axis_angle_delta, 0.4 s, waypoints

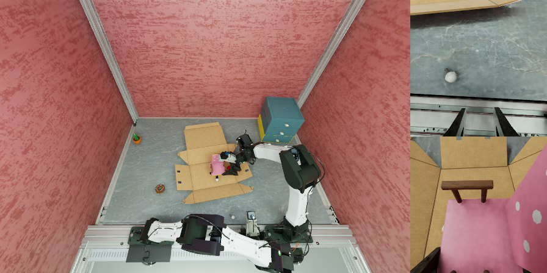R 320 -30 52, -11 76 -64, 99 15 0, 78. L 23 -112 43, 67 3 -74, 5 -100 1, 34. Camera -130 85 869, 64 -2 -77, -1 -100 2

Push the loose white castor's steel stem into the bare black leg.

right rotation: 0.10 -0.91 0.40 0.2; gripper: 7.2
left position: 2.6 2.8 -0.1; rotation: -0.05 0.37 0.93 11.9; gripper: 3.4
